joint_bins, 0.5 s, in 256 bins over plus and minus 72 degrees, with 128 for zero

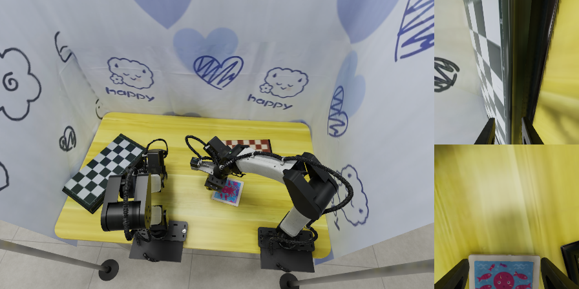R joints 51 93 56 -35 -10 -25, 194 54 61, 6 35 -94, 98 -21 -1, 75. L joints 8 74 11 16 -51 55, 213 390 52, 32 82 -47, -25 -40 -88, 27. Camera -185 24 889, 55 2 -83, 7 -100 2

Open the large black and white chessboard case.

128 128 128 128 128 128 201 133 134 129 131 128 129 77
